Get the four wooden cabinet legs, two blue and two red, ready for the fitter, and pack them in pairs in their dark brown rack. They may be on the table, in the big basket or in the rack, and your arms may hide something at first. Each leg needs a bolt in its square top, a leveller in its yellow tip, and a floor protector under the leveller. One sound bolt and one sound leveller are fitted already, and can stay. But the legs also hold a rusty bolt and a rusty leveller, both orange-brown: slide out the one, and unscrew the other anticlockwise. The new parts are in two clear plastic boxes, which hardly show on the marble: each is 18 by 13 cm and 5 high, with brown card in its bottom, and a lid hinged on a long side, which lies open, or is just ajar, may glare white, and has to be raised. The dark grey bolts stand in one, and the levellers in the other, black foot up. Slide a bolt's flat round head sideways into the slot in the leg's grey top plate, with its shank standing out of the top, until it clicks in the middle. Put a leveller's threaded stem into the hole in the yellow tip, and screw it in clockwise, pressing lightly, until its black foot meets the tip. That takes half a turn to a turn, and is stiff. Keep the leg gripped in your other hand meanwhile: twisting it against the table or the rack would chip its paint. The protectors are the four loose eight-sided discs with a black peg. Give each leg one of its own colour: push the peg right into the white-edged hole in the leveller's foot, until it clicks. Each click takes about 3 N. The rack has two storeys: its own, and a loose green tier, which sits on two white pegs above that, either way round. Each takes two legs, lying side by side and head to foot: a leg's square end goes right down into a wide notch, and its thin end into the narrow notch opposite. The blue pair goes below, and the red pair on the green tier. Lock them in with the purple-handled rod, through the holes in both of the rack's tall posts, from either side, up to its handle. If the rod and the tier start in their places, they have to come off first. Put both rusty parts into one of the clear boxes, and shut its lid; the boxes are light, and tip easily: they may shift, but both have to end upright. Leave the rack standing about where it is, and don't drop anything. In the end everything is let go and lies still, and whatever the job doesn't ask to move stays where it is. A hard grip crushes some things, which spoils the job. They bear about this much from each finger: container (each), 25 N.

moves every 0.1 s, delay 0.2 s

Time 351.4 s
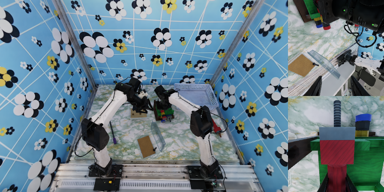C550 R536706386497597525599499517026 L511663353570571489571430493045

R500505500
R499504500
R499504500
R500504500
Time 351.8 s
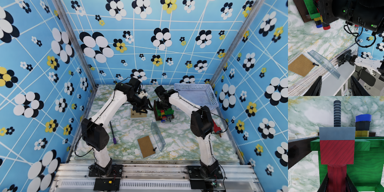C550 R536706386496597526599499517026 L511663353570571489571430493045

R500504501
R500504500
R500504500
R499504500
R500504500
R499504500
R499504500
R500504500
R500504500
R500504500499499500514
R500504500499499499514
R499504500499499499513
R501503498
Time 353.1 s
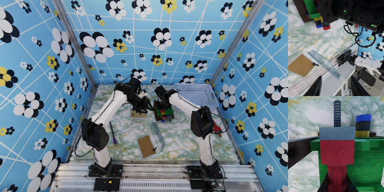C550 R535706387495596527598500519038 L511663353570571489571430493045

R502503497498501499500
R502503497
R502498497
R502492497
R502476498
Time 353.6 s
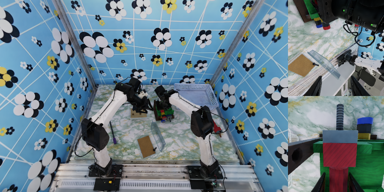C550 R535706387495596526598500519039 L511663353570571489571430493045

R501461500
R509454498500503500500
R520457493499504499500
R536472486497506498500
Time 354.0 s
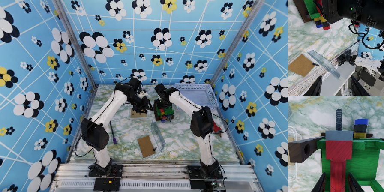C550 R535697388494596527598500519039 L511663353570571489571430493045

R546478484498507498500
R548476484500507500500
R546477485501503500500
R543482487502498500500
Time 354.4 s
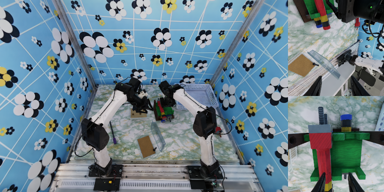C550 R547695384499598522599498512039 L511663353570571489571430493045

R543489486501495499500
R529490491502495500500
R528490493502493500500
R530491493502492500500
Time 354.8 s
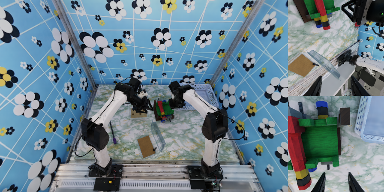C550 R561694380502598518599496512039 L511663353570571489571430493045

R538494489501491500500
R531491492502493500500
R530491493502493500500
R529493493503492500500
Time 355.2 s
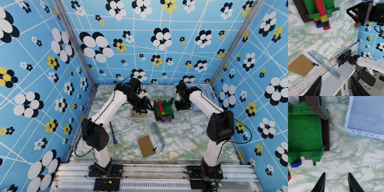C550 R572696377502599515598496517039 L511663353570571489571430493045

R536497489501492500500
R529494491502494501500
R529493493502494501505
R529495492503493501505
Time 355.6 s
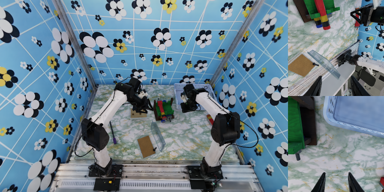C550 R583699374502599512598495521039 L511663353570571489571430493045

R535498489502493501500
R528496491502495501500
R528496493502495501500
R528497492502494501500
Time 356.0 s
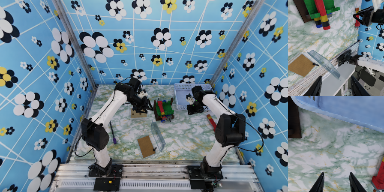C550 R594701371501599510597496524043 L511663353570571489571430493045

R534500489502494501500
R528497491502495501500
R528497492503494501500
R528498492503493502500
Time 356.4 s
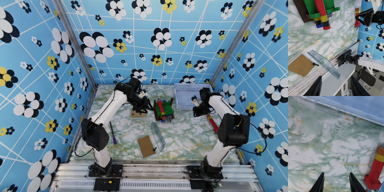C550 R605704369500600508596498526043 L511663353570571489571430493045

R533502489502493502500
R526499491502495501500
R526501492502496501500
R527504492501497502500
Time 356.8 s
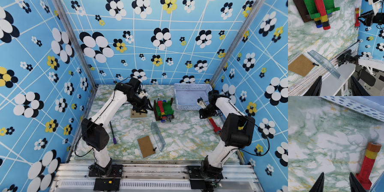C550 R616706366499600508596498529043 L511663353570571489571430493045

R533507489501498502500
R526507490
R521509491500501502500
R517509493500502502500
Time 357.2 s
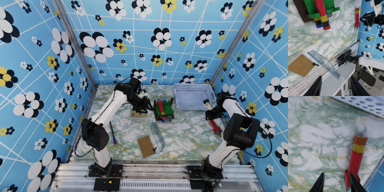C550 R627707364499600510596498528043 L511663353570571489571430493045

R517509494500503502500
R518509493499505502500
R514507494500504502500
R510505495500503502500
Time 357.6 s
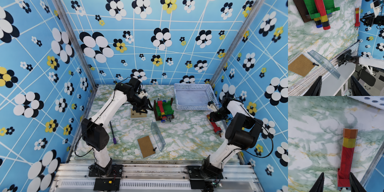C550 R633710362499600509597499525043 L511663353570571489571430493045

R507503497501503502500
R506503497500503502500
R505503497
R503503497
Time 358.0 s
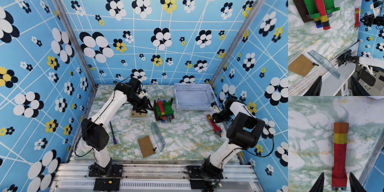C550 R637711361499600509598499521043 L511663353570571489571430493045

R504501498501502501500
R505500499
R503500499
R501500498
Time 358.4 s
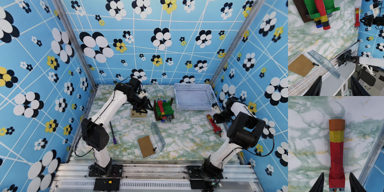C550 R639712361499600509598499520043 L511663353570571489571430493045

hold
R498500499
R498500499
R498500499
R498500499
R498500498
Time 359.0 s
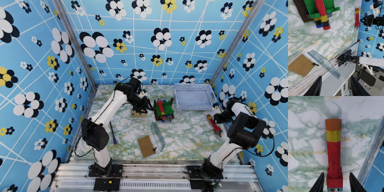C550 R639712361499600510598499519043 L511663353570571489571430493045

R498500498
R499500498
R499500498
R499500498
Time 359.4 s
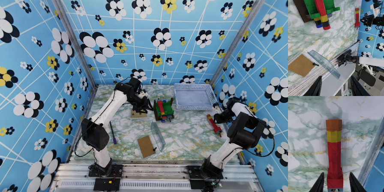C550 R639712361498599510598500519043 L511663353570571489571430493045

hold
hold
hold
hold
hold
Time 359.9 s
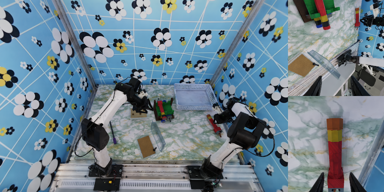C550 R639712360498600509598500519043 L511663353570571489571430493045

R500502500
R500505500
R499512501
R500516503
R501514505
R502514506502500499500
R502514507
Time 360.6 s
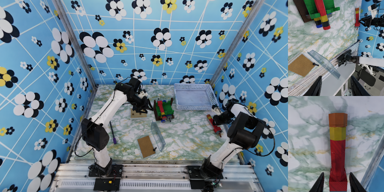C550 R638716359497600508598501519043 L511663353570571489571430493045

R501515506502499500500
R501512506
R501511506
R502511506
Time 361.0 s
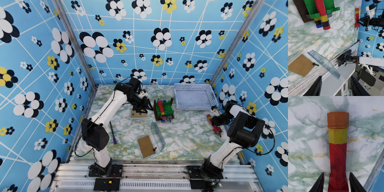C550 R638719359497600509598501520043 L511663353570571489571430493045

R501511505
R501511504
R501510504
R501507505
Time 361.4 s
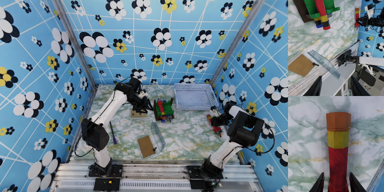C550 R638721359497600509598501520043 L511663353570571489571430493045

R501505504
R501504504
R501504503
R501504503
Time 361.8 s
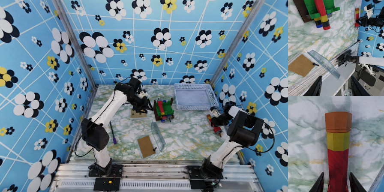C550 R638722359497599510598501520043 L511663353570571489571430493045

R500504503
R500502502501500500460
R500501501501500500460
R500500500500500500476
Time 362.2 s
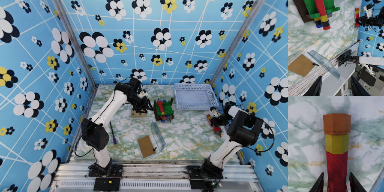C550 R638723360497599510598501520025 L511663353570571489571430493045

R499500500500500500476
R499500500500500500476
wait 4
R500496499 L500500501502499502500
R500492499 L501500501503498503500
R499484500 L503498503507493506494
R498475501 L506495504511489508494
R495468501501503501490 L511490505514486508490
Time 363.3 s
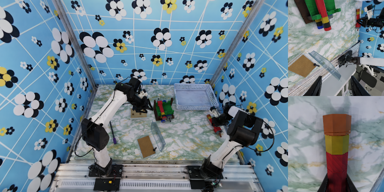C550 R638723360497599510598501520026 L510664354568573492573432493043

R493462504502504501490 L513486509517483507493
R490458508505507501490 L514486515518480505490
R486456511506508501490 L515488518518477503493
R479454513507511503490 L517486521518476499500
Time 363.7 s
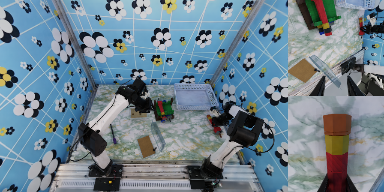C550 R636719359494600508598504518026 L515661353562578509578439490030

R474452514507513505490 L518483523518475496500
R469450514507515506490 L517480524517476493500
R466449514506517508490 L515479523515478491500
R467452512506516508490 L512480521513481491500
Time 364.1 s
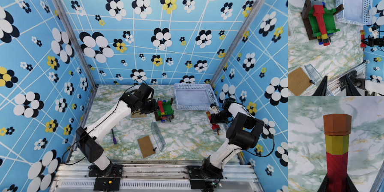C550 R629711361491599512599508509026 L522660355558576531580440495027

R466454512505517509490 L509481517511484492500
R465455511504518510490 L507483514509487493500
R465455511504517510490 L505484511508490493500
R463454512504518510490 L502486509506492494500
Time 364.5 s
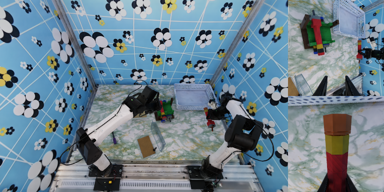C550 R619702364484598515598517495026 L526658358556569545578437500027

R462454511504518511490 L500488507505494496500
R464456510504517511490 L500488505504496496500
R462457510503517512490 L500489504503497497500
R461457510502518513490 L500490503503497497500
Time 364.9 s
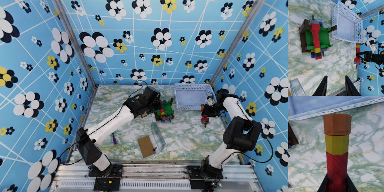C550 R607695367477596517595526481026 L526657360556567549576435502027

R463458510502516512490 L500491502503498498500
R461458509501516513490 L500494501502498498500
R460459509499517513490 L500497501
R464462508499515512490
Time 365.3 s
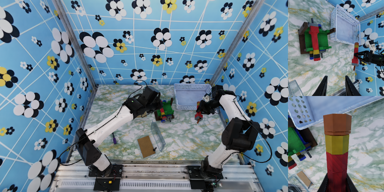C550 R596689369469593518588535467026 L526654360556564552575433501027

R461463508498515513490 L500503500
R459466507496516514490 L500503500
R464470507496514513490 L500503500
R461473508495514514490 L500502500
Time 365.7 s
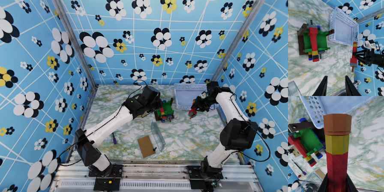C550 R585681371462590518578542454026 L526654361556563553574433502027

R459476509493515515490
R464479508493513513490
R460479508492513513490 L500502500
R458479508491514514490
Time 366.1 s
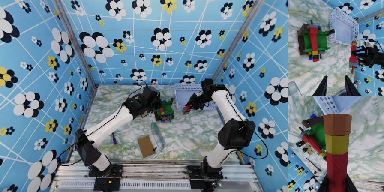C550 R573678372453587516567547442026 L526654361556563553574433502027

R464480508493512512490
R461482508491512513490
R461484510491512513490
R464484510492510512490
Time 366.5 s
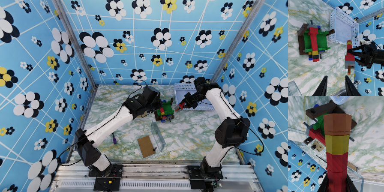C550 R561676373446583511554545429026 L526654361556563553574433502027

R466486508493509511490
R471486508495508510490
R474486508496507509490
R476487508497506508490
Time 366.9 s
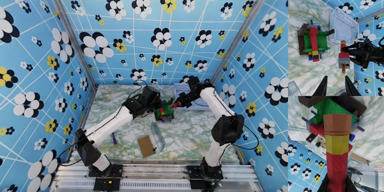C550 R553677373441580507546540421026 L526654361556563553574433502027

R479487508498505507490
R483486508500504506490
R484485507501503506490
R485485507501503506490
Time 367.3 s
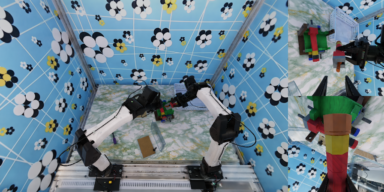C550 R548678374438578505539536416026 L526654361556563553574433502027

R484487507501502505490
R484488507501502505490
R486488507502501505490
R489486507503501504490
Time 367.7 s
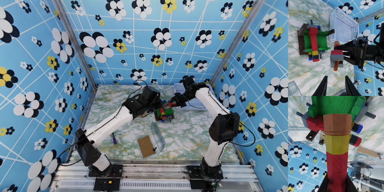C550 R545678374436577504537535414026 L526654361556564553574433502027

R492485506503501504490
R493486505503500503490
R493486505504500503490
R493486505504500503490
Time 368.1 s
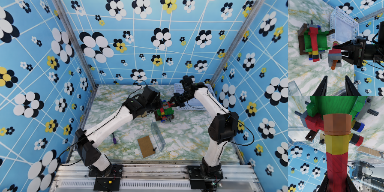C550 R544678374436577504536534413026 L526654361556564553574433502027

R494487505504500503490
R496490503503500502490
R498494502
R500497500
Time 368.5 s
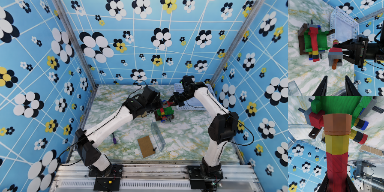C550 R543675376434575506535537414026 L526654361556564553574433502027

R500498500
R500498500
R500498500
R500498500
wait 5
L502502501
L503503502500501500500
L507507506499502500500
L511510509
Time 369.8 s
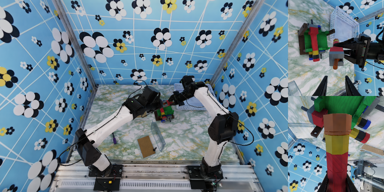C550 R543675376434575506535538414026 L526655361556564552575433502027

L511507507
L511502508
L511497508502501497500
L511497509503501497500
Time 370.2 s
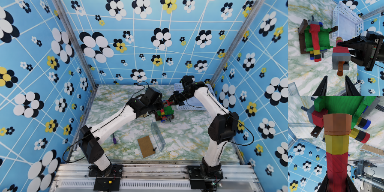C550 R543675376434575506535538414026 L529660362555567549576435503027

L510498508502501497500
L509495508503501497500
L509493508503500496500
L509494508503500497500
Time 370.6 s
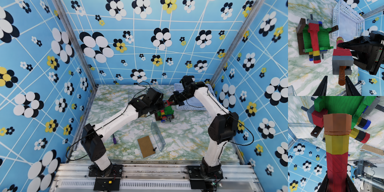C550 R543675376434575506535538414026 L531663363555568548577436503027

L508493508503500497500
L507493507503500497500
L506491507503500497500
L506491505503500497500
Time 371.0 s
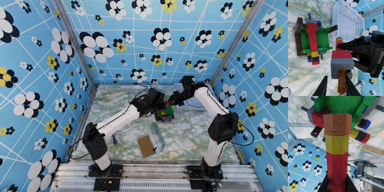C550 R543675376434575506535538414026 L532664364556568548576435502027

L505490505503500497500
L505490505503500497500
L505490505503500497500
L505490505503500497500
L504490504503500497500
L504491504502500497495
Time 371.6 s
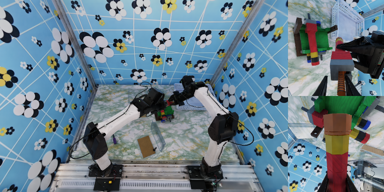C550 R543675376434575507535538414026 L533664365556567548576435502027

L502493502502500498495
L501496501501500499495
L499499500500499500495
L499499499500500500495
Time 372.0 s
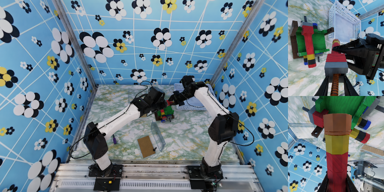C550 R543675376434575507534538414026 L534662366558564550574433500021

L499500499500500500495
L499500499500500500495
L499500499500500500495
L499500499500500500495
